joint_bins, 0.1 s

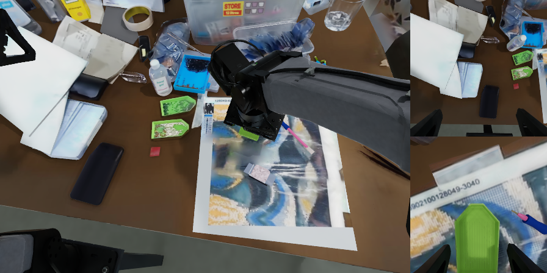R joints 43 123 92 -48 16 57, 355 -34 20, 31 -8 -95, -27 -96 -1, 69. L joints 12 77 99 -85 6 11, 275 356 294, 44 0 -90, 1 -100 0, 92. Camera 60 -5 540, 42 14 -90, 16 -98 -8

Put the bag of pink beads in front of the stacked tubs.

128 122 133 119 129 124 194 128 128 128 128 128 128 255
